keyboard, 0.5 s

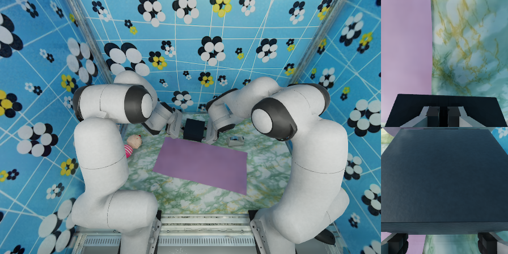R 87 809 610, -64 76 10, 16 0 99, 69. L -55 795 632, 66 74 -9, 11 2 99, 8. Camera 881, -1 77 63, 100 1 0

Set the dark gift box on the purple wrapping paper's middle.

R> d19 f3 s63 q3 L> d18 f4 s66 q3
